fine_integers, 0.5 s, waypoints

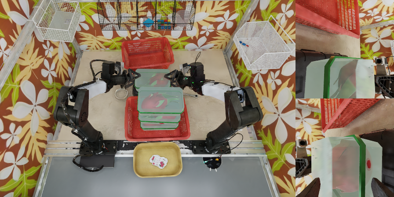R 363 -89 139, 43 78 -45, -3 -48 -87, 71. L 369 103 142, 39 -82 -43, -1 -47 88, 73. Camera -185 27 887, 49 1 -87, 0 -100 -1
36331,-8863,13896,-20413,2980,-4453,7141,36916,10328,14244,20251,2325,4133,7279

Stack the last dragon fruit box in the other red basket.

36281,-8497,14062,-20288,2876,-4421,5610,37106,9984,14257,20226,2509,4130,5509
